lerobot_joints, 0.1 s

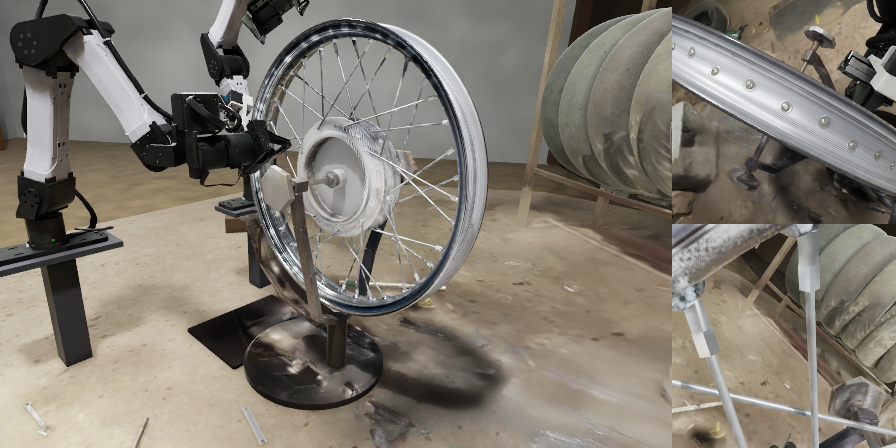R joints 33 102 47 56 -54 -35, 293 104 459, 5 100 1, 81 -4 59, 0. L joints -2 63 111 -86 23 59, 196 179 684, 72 -41 -56, -69 -46 -55, 92. Camera 947 -460 593, -64 70 -33, 73 68 3
{"right_j1.pos": 32.7, "right_j2.pos": 102.5, "right_j3.pos": 47.1, "right_j4.pos": 55.9, "right_j5.pos": -54.0, "right_j6.pos": -35.3, "right_grip.pos": 0, "left_j1.pos": -2.3, "left_j2.pos": 62.8, "left_j3.pos": 111.4, "left_j4.pos": -86.5, "left_j5.pos": 23.0, "left_j6.pos": 58.6, "left_grip.pos": 100}

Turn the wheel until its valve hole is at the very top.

{"right_j1.pos": 32.8, "right_j2.pos": 107.2, "right_j3.pos": 46.0, "right_j4.pos": 58.6, "right_j5.pos": -54.0, "right_j6.pos": -40.9, "right_grip.pos": 0, "left_j1.pos": -2.3, "left_j2.pos": 62.8, "left_j3.pos": 111.4, "left_j4.pos": -86.5, "left_j5.pos": 23.0, "left_j6.pos": 58.6, "left_grip.pos": 100}
